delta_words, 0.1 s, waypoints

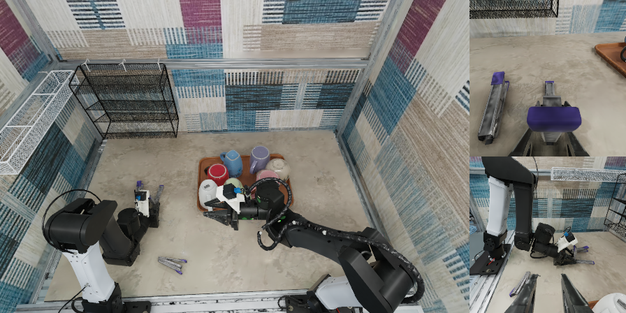R -86 654 344, -100 7 5, 6 0 100, 27. L -328 863 474, 10 39 92, 99 -1 -11, 35. Camera 883, -1 77 64, 100 2 0

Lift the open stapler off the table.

R right 0 tipaway 0 open 1 L right 1 down 6 away 7 tipaway 0 open 1
